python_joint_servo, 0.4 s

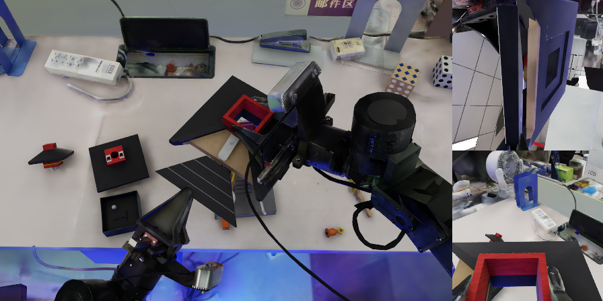R joints 34 74 79 -19 -22 -1, 314 -31 384, 55 80 -24, 81 -58 -9, 51. L joints -60 60 21 65 -20 103, 223 56 335, 74 -55 39, 33 -21 -92, 8. Camera 0 -2 862, 48 1 -88, -1 -100 -1
right.servo_j([0.587, 1.298, 1.370, -0.323, -0.386, -0.015])
right.gripper.move(0.051)
left.servo_j([-1.040, 1.039, 0.373, 1.129, -0.353, 1.799])
left.gripper.move(0.008)

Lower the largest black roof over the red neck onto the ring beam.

right.gripper.move(0.039)
left.servo_j([-1.030, 1.061, 0.390, 1.134, -0.344, 1.796])
left.gripper.move(0.000)
